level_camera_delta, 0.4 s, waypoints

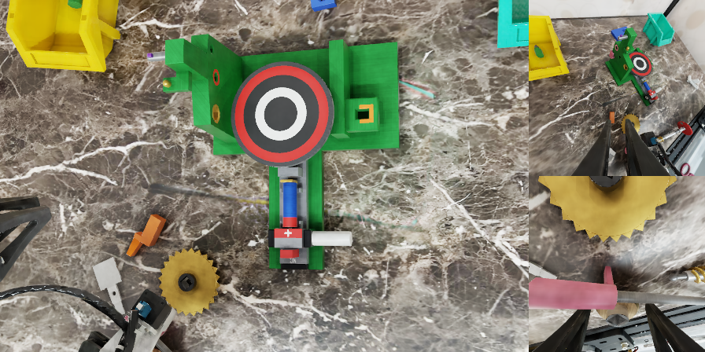R -374 670 -182, 0 100 0, 89 0 -46, 71. L -406 491 8, 52 71 48, 83 -28 -49, 19. Camera 692, -31 95 8, 95 32 0

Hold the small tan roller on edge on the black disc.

R500502501500501499461 L500500500500500500499
